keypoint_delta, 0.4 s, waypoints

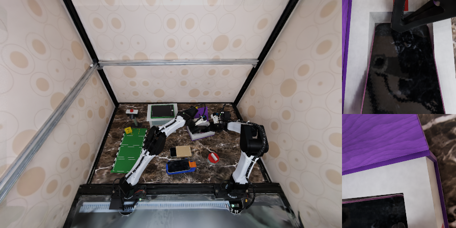R 304 857 576, -44 78 44, 89 44 11, 0. L 200 817 545, 55 82 16, 27 1 -96, 71. Camera 887, 0 76 64, 100 0 0

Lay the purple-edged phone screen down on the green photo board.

R499461497500504494500504493 L499501499497499509502501489
